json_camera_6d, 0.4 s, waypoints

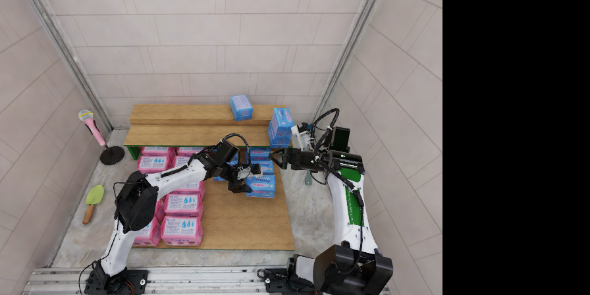R 204 30 718, -65 -10 76, -76 -4 -65, 92. L 119 147 834, 78 44 45, 13 -81 57, 57. Camera 860, -1 -64 -77
{"right": {"position": [0.204, 0.030, 0.718], "rotation": [-0.091, 0.995, 0.050, -0.759, -0.037, -0.650], "gripper": 0.092}, "left": {"position": [0.119, 0.147, 0.834], "rotation": [-0.615, 0.390, 0.685, 0.127, -0.809, 0.574], "gripper": 0.057}}

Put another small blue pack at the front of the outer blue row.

{"right": {"position": [0.206, 0.028, 0.714], "rotation": [-0.082, 0.993, 0.079, -0.771, -0.013, -0.637], "gripper": 0.093}, "left": {"position": [0.141, 0.149, 0.866], "rotation": [-0.711, 0.442, 0.547, 0.016, -0.768, 0.641], "gripper": 0.016}}
